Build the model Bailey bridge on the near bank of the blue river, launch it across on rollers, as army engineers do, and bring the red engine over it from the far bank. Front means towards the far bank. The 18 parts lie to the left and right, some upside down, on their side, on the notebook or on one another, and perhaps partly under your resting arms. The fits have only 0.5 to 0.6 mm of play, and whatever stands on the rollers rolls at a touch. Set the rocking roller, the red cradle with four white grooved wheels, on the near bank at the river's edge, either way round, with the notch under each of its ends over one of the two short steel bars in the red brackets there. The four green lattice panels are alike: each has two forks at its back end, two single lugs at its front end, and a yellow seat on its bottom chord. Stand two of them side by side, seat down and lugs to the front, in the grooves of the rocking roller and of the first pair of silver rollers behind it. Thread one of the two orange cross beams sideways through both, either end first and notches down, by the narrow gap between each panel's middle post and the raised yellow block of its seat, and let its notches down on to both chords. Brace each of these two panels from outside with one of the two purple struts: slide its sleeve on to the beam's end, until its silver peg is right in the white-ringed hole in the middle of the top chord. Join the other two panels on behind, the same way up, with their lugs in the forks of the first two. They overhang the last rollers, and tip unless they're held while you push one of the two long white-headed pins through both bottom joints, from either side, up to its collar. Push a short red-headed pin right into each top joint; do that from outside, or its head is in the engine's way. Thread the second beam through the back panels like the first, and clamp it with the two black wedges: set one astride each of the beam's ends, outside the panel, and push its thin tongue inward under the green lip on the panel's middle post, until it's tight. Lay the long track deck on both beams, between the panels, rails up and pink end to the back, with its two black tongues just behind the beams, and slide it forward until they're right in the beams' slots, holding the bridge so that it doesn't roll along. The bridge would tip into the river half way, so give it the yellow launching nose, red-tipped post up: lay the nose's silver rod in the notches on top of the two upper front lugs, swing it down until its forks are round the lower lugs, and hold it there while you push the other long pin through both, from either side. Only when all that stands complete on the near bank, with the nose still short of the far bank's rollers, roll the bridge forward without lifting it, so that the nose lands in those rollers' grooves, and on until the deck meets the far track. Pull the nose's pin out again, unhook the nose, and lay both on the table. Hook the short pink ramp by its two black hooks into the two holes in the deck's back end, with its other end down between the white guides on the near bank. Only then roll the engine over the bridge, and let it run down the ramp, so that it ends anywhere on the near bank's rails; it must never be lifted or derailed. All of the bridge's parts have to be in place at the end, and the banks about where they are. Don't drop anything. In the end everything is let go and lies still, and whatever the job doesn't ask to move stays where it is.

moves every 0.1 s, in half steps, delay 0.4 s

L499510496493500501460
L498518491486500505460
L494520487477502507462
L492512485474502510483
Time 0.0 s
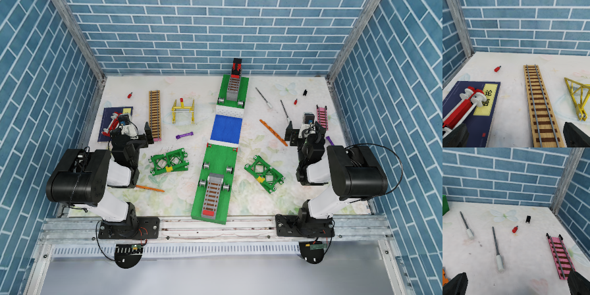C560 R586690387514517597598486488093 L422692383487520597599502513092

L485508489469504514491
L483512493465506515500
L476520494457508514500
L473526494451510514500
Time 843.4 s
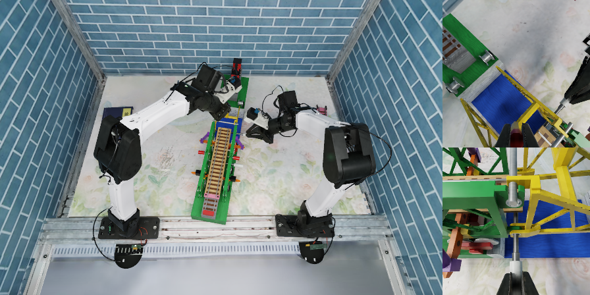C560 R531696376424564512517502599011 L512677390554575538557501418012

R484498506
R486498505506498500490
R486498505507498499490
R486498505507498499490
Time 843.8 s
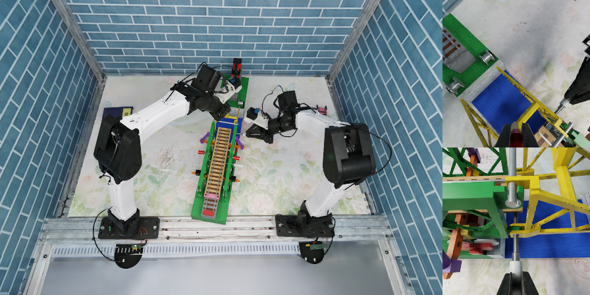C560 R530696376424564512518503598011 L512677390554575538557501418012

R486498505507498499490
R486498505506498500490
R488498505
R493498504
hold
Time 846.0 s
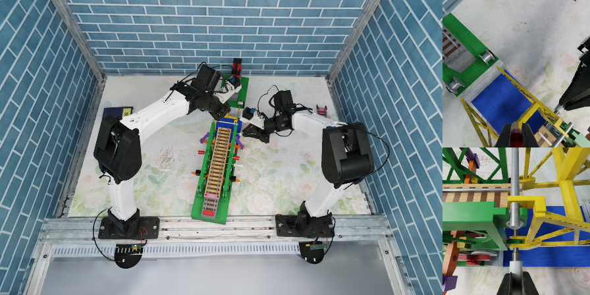C560 R527696376424564513517500599011 L512677390555575538557500418012

R494498502
R494498502
R497498503
hold
hold
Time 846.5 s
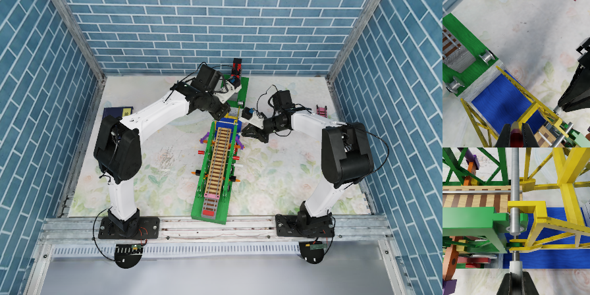C560 R526696377424564513517500599011 L512677390555575538557500418012

hold
R501500502 L502500499
R503500503 L503500497
R503500503500500500520 L503500497500502500520
R503500503500500500520 L503500497500500500520
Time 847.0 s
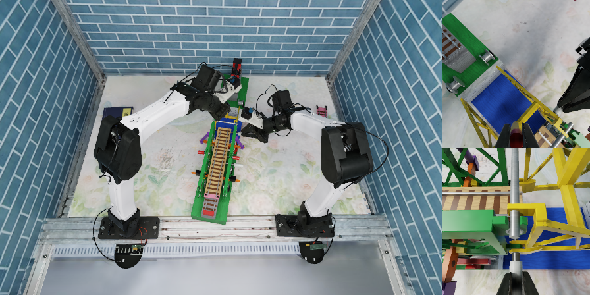C560 R526696377425564513517500599011 L512677390555575538557500418012

R504500502500500500517 L503500497500500500517
R510508499 L502502496
R512512495 L500504494
R512512495 L500504494
R510512494 L500504494
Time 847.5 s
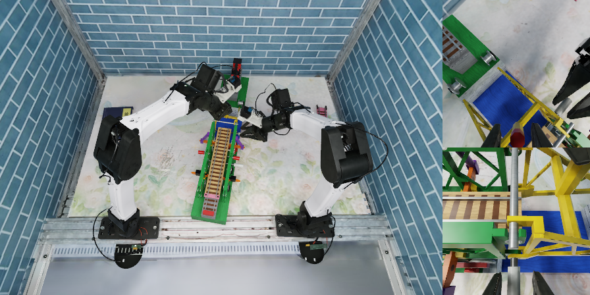C560 R525695377424564513516499599030 L512677391554574539557501418030

R508512493 L500504494
R508510493 L500504494
R506510492 L499504496
R506506489 L493502495
R508502488494500500500 L488502495496500501500
R517488486 L481492487494500502500
R525478483496498501500 L473482481494500502500
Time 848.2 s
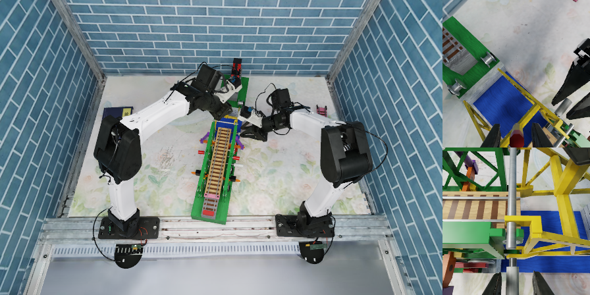C560 R525696377424564513516499599030 L513677391555574539557502418031

R540456489501498502500 L465456475
R550434496507500502500 L458432473502500496500
R534432502513498502500 L464440481
R512440505514496504500 L477462489
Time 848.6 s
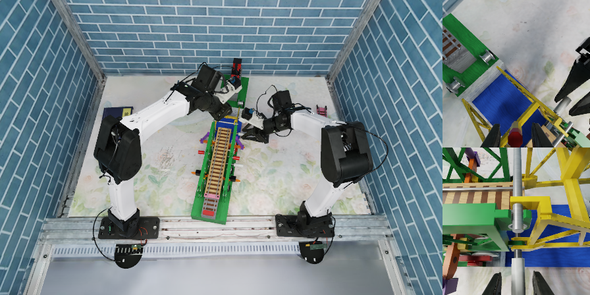C560 R527697376425565511517503599030 L512677390554575538557501418031

R497458500511494504500 L489492494
R496468498505496503500 L493508495494502502500
R493468501508498503500 L495508497
R493468504508498503500 L495508497
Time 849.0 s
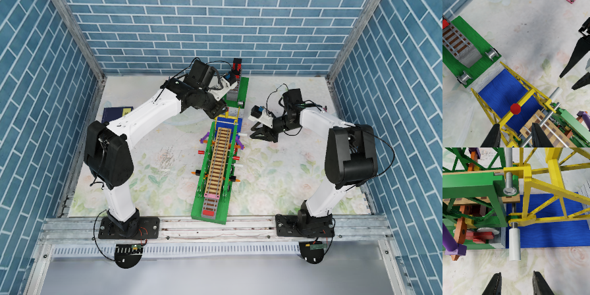C560 R535694376426566512519503598030 L508669387554574540558502419031

R494470505508498503500 L497504500
R497476505507498502500
R497488503
hold
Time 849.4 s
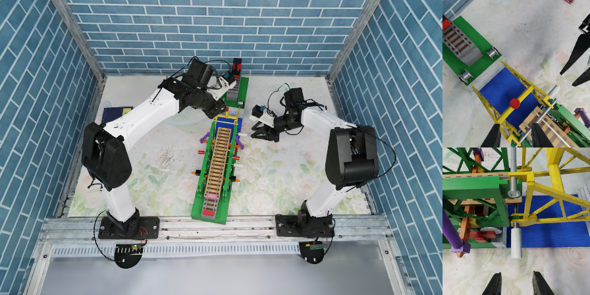C560 R535692375425566511518503598030 L507668386554575539558501418031

hold
hold
hold
hold
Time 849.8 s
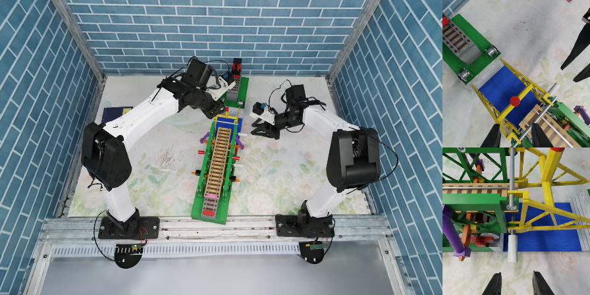C560 R535689376424564513517499599030 L506668385554575538557500418031

L500504503
L500504503
hold
hold
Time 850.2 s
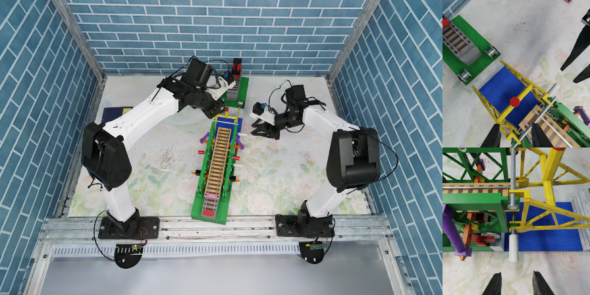C560 R535689376425564513517500599030 L506668386554575538557500418031

hold
hold
R509496498495508497500 L495496488494498502469
R516488494491514492500 L490492477486494505469
R533468492488528486500 L483470454475488508488
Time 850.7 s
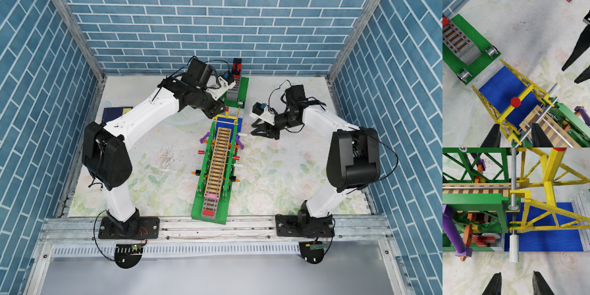C560 R534689376425564513517500599030 L506669386554575538557500418031

R549450492487540482500 L477456435465480509500
R561448494487544482500 L473456417462474512500
R564456494486546483500 L474468403462472514500
R568474496483544483500 L471482397463472516500
